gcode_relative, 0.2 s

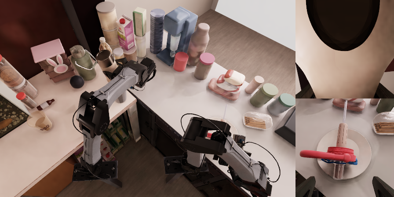R 37 -401 117, 75 -23 -62, -28 -96 2, 92. L 410 116 282, 61 78 -15, -79 61 -6, 76. Camera -145 -24 900, 51 -4 -86, -7 -100 0

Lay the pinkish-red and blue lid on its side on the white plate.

T1 G91 G1 X-0.1 Y0.1 Z-0.4 A0.1 B-0.1 C0.0 S92.2
T2 G91 G1 X0.0 Y0.0 Z0.0 A0.0 B0.0 C0.0 S57.6
